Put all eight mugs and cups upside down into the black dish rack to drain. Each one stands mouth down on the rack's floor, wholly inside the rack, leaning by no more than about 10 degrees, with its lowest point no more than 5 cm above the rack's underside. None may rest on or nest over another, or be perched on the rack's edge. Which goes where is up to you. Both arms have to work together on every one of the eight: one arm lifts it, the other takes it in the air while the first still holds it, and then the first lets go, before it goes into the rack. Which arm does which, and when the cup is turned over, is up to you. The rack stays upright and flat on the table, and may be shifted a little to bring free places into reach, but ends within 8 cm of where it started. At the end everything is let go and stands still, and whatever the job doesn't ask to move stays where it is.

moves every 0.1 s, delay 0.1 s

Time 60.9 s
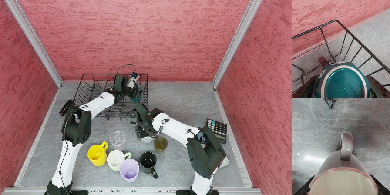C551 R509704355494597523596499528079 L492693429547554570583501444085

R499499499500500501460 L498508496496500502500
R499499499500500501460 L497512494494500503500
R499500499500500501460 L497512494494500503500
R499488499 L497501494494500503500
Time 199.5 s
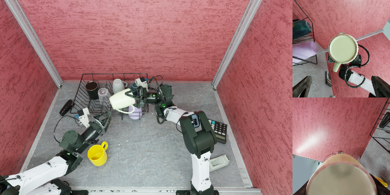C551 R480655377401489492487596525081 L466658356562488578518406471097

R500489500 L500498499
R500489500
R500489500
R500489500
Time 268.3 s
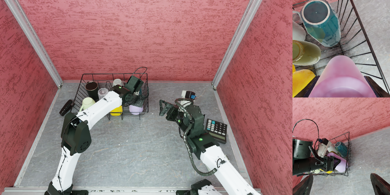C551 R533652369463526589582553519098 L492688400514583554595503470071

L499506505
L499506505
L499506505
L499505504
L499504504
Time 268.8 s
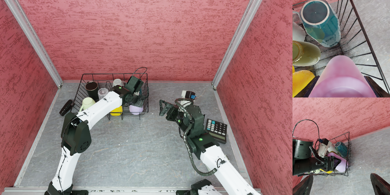C551 R533652369463526589582553519098 L493689400515583554595503470071

L498505504
L498505504
L498505504
L498505504
L498505504
L498505504
L499504503
L500502502
hold
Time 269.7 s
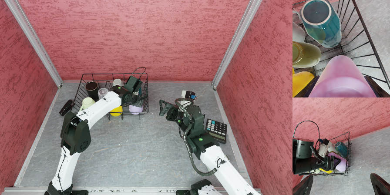C551 R533652369463526589582553519098 L492690401516583554595502470071

hold
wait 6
L500501500
L500503500
L500504500
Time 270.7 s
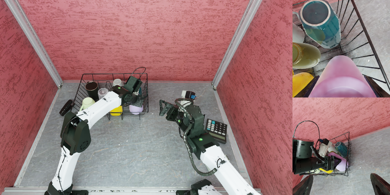C551 R533652369463526589582553519098 L492690401516582554595501469071

L500505500
L501504500
L501503500
hold
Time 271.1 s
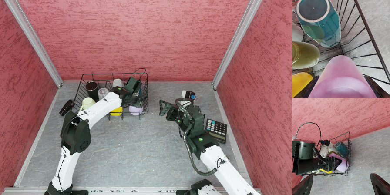C551 R533652369463526589582553519098 L492692401516583554595502469071

hold
hold
hold
hold
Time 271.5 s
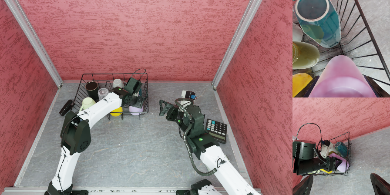C551 R533652369463526589582553519098 L492693401516583554595502469071

hold
L500499500500500500520
L500499500500500500520
L500499500500500500517
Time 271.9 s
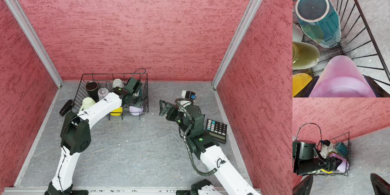C551 R533652369463526589582553519098 L492692401516582554595501469080

hold
hold
hold
L500488499
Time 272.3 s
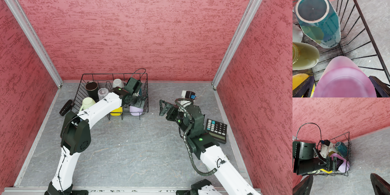C551 R533652369463526589582553519098 L492692401516582554595501469089

L500477499
L500459499501500500500
L499448498
L489449493502501500500
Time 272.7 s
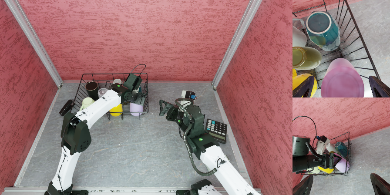C551 R533652369463526589582553519098 L493683403518580557595500469089

L479456487503501501500
L466474479502502502500
L457470477504502500500
L456461481509501496500
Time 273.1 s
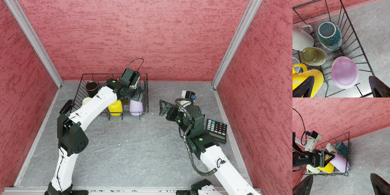C551 R533652369463526589582553519098 L488675399518581556595502467089

L460455486512502494506
L464458487513502493506
L464465486512503494500
L474473490509503495500
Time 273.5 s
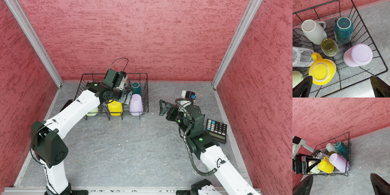C551 R533652369463526589582553519098 L474668393519577561595502468094

L473474490509503496500
L472473489510503495500
L464475483509503496500
L471473486509502496500
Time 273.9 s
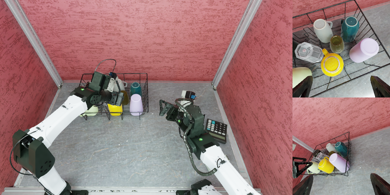C551 R533652369463526589582553519098 L464665388522574564594501467094

L473471487510503496505
L472474486510504495505
L465478482509504496500
L472478486508503496500
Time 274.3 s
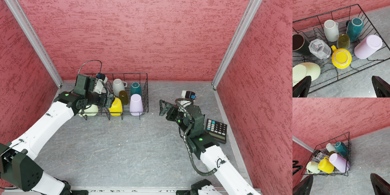C551 R533652369463526589582553519098 L453661384524569568594501467099

L475475485510504496500
L474476484510506496500
L466479480510505496500
L474479484509504497500
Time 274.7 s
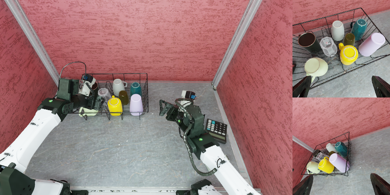C551 R533652369463526589582553519098 L442657380526565572594500466099

L478478483510506497500
L477479483510507497500
L469481480510506496500
L476482483509505497500
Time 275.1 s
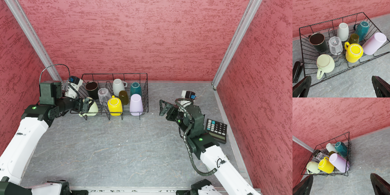C551 R533652369463526589582553519098 L430653375528559575594499466099

L481481482510507497500
L483482482509508497500
L481484481509507497500
L483484482508507498500
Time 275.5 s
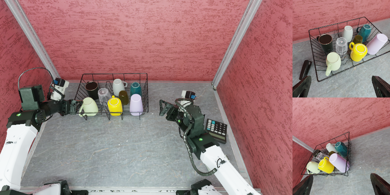C551 R533652369463526589582553519098 L420650371530553579594499466099

L494488485506508498500
L498490486505507498500
L499491487504506498500
L497491487504505498500
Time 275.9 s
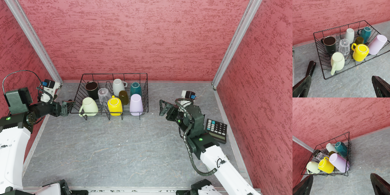C551 R533652369463526589582553519098 L414647369532549581593499463099

L498492488504505499500
L499492488504505499500
L500492488504504499500
L499491488503504499500
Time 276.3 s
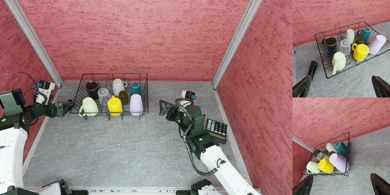C551 R533652369463526589582553519098 L411646367534547582592500462099

L500492489503504499500
L503493490503503499500
L505492492503503499500
L506493493502503499500
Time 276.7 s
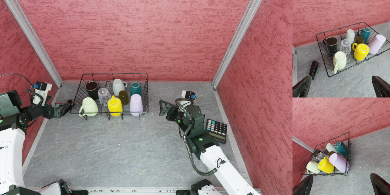C551 R533652369463526589582553519098 L409646366535546582592500461099

L506493493502503499500
L505493493502502499500
L505493494502502499500
L504493494
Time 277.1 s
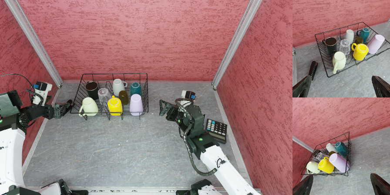C551 R533652369463526589582553519098 L410646366536545582592499460099

L504493494
L504493494502502499500
L504493494
L504493494
L504493494
L504493494
L504494495
L503494496
L502497498
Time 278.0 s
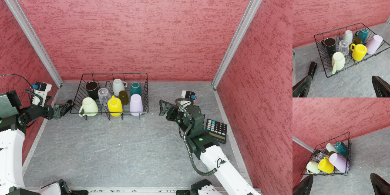C551 R533652369463526589582553519098 L410645365537544582591499459099

L501498499
hold
hold
hold
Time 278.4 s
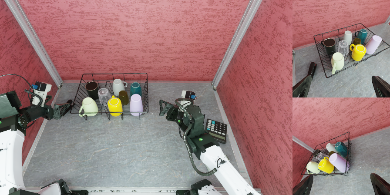C551 R533652369463526589582553519098 L411644364537544582591499459099

hold
hold
hold
hold
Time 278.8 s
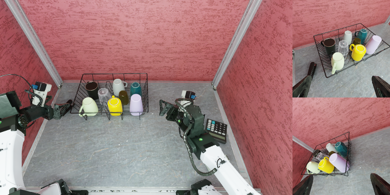C551 R533652369463526589582553519098 L411644364537544582591499459099

hold
hold
hold
hold
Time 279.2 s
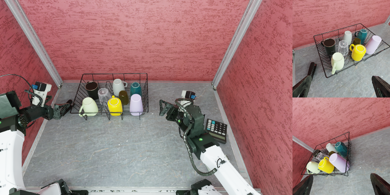C551 R533652369463526589582553519098 L411644364537544582591499459099

done
